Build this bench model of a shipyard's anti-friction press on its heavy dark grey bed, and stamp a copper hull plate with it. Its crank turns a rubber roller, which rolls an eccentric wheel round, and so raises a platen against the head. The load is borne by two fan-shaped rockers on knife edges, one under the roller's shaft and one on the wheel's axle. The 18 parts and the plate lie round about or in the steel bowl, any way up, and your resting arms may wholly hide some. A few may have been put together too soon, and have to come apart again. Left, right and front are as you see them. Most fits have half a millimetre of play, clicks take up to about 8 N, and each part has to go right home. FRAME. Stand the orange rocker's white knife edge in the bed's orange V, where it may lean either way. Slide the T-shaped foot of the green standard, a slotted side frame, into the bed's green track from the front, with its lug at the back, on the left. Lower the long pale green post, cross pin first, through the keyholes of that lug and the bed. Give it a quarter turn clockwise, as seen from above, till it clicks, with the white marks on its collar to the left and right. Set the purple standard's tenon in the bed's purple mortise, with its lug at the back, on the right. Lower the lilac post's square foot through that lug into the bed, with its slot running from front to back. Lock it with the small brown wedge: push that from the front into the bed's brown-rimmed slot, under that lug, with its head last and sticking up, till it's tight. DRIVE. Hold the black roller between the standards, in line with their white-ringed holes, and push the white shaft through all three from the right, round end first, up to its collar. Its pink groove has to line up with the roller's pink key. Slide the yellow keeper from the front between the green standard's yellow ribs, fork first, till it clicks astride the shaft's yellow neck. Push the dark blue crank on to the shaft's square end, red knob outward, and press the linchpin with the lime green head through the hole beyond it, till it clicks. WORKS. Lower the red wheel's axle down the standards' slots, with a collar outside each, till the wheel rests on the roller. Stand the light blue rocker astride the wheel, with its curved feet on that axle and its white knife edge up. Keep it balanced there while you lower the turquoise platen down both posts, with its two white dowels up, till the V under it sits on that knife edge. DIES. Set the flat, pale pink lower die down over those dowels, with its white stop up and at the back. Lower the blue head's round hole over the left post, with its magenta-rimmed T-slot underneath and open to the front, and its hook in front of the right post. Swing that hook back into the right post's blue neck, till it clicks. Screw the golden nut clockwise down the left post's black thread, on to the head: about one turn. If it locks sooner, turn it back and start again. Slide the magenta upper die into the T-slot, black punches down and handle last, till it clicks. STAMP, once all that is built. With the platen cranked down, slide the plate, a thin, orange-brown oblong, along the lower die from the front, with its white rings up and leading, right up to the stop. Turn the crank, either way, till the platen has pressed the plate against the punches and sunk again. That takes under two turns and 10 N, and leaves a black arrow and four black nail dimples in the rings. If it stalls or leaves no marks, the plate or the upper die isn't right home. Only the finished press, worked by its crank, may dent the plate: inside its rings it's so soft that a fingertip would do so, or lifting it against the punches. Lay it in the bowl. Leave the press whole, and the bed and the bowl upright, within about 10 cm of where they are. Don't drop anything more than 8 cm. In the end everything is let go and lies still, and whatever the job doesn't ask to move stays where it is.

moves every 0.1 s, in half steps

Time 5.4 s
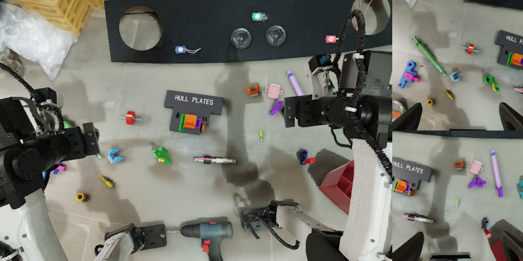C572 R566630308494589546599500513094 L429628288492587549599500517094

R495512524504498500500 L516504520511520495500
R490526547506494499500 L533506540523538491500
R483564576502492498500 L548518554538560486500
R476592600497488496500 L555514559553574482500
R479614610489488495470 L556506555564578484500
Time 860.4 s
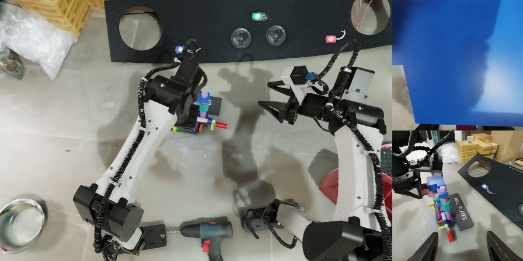C572 R545634320418535546549501587059 L489661310501599517598502481047

L507496511
L505498507
L504500502
hold
hold
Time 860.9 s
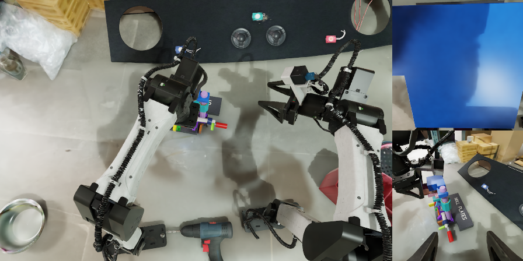C572 R545634320418535546549501587059 L489660311503598518598501480047

hold
L500500500498500500460
L500500500498500500460
L500500500498500500472
L498500496498500502471
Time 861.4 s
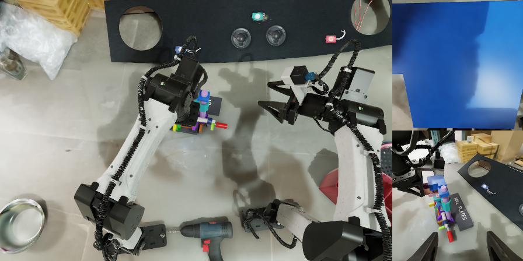C572 R545634320418535546549501587059 L490660312503598518598501480030

L498500496498500502471
L499502494
L499502492
L499502490
L499502488
L500502486
L498502484
L496502481
L495502477
L493502475
L491502471
L492502467
L492502465
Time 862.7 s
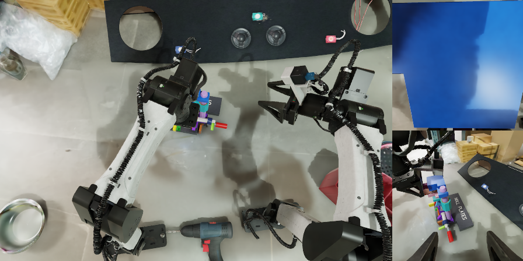C572 R545634320418535546549501587059 L489660311503598519598500480030

L492500465
L492500463
L493500461
L491500457
L491500457
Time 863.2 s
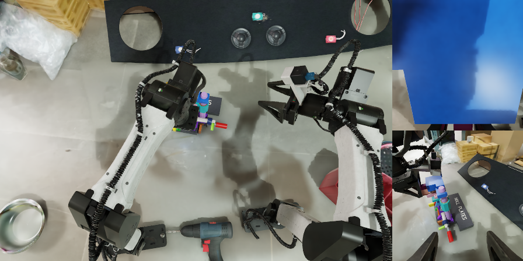C572 R545634320418535546549501587059 L489661310504598520598500480030

L489498454
L490498450494498503490
L490498450494498503490
L490498450494498503490
L490498450496498503490
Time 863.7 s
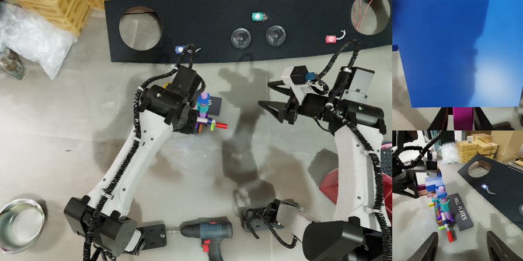C572 R545634320418535546549501587059 L489661307504598520598500480030

L488496446
L487494442
L486492434
L485490428
L483490423
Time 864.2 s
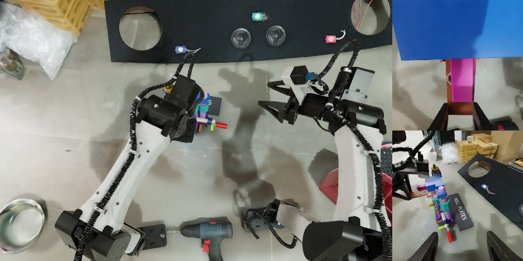C572 R545634320418535546549501587059 L488660300504598519598500479030

L483490423
L484490430
L486490436
L485490454
L488492466
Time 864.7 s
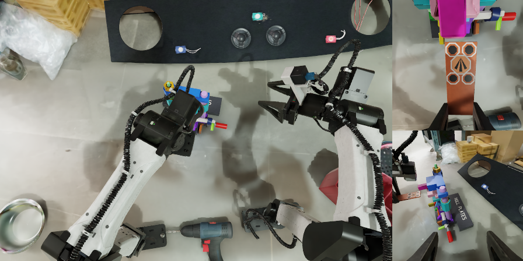C572 R545634320418535546549501587059 L487660292504598518598500478030

L489494474
L489496476
L489496476
L489496476
L490494481
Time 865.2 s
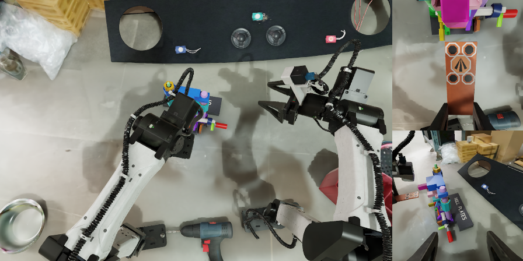C572 R545634320418535546549501587059 L486659290504598518598500480030

L493494489
L495498495
L496502500
L496502500
hold
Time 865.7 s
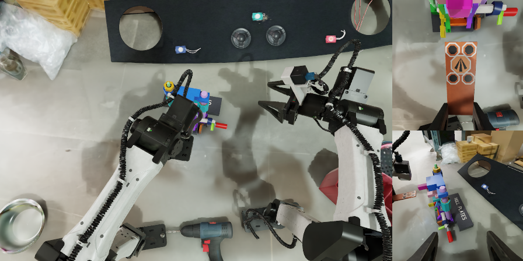C572 R545634320418535546549501587059 L486659288504598518598500481030

hold
hold
hold
hold
L484504486500498500490
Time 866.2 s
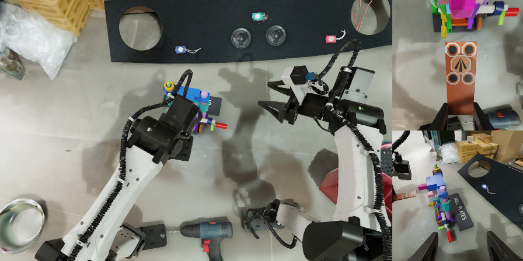C572 R545634320418535546549501587059 L485659288503598518598501481030

L467506472500496500490
L427512451500484500490
L398512441502474498490
L371516438502460498490
L366518439504452498490
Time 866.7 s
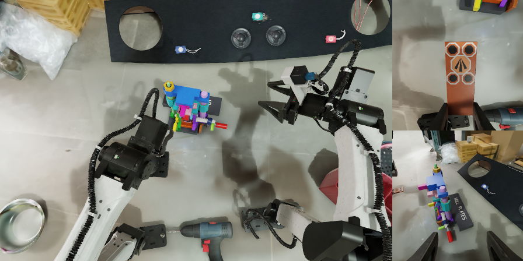C572 R545634320418535546549501587059 L467662276499598518600501498030

L366520443502444500490
L368524444500438500490
L371522450500434500490
L377522455500432500490
L382520459502432502490
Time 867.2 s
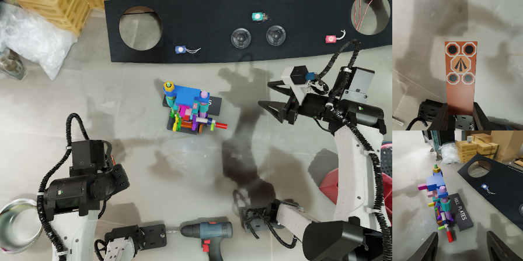C572 R545634320418535546549501587059 L439667264490598516588501548030

L384520464504434502490
L377520465504434502490
L369518470507432505490
L354520472509434507490
L344526471507438509490
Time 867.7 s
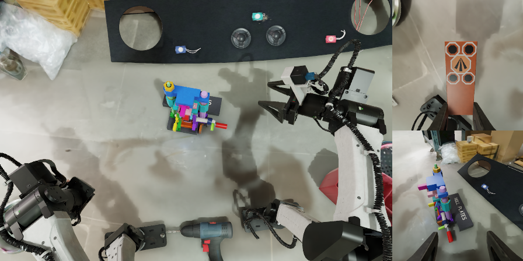C572 R545634320418535546549501587059 L415671251484598507549502587030

L337528468507444509490
L333528466507450511490
L327522465506458513490
L319514466506462515490
L319514464506470517490
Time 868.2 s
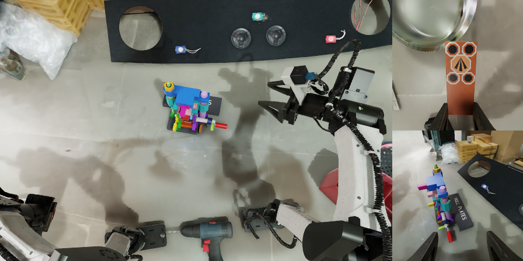C572 R545634320418535546549501587059 L388679240486599499512503599030

L324520460506474517490
L348524461504480515490
L365524465504484515490
L400528480504492515490
L423530489504498515490
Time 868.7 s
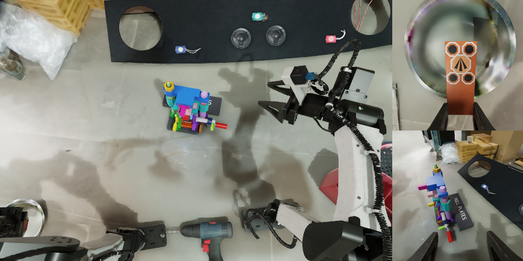C572 R545634320418535546549501587059 L367686232484599497496503600030

L452534496503502508490
L468540498502504504490
L478536499
L482530498
L480520498
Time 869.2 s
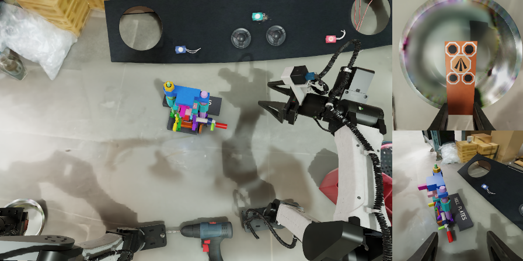C572 R545634320418535546549501587059 L365689232483598497496503600030

L480516498
L480518498
L484516498
L490510501
L496502502
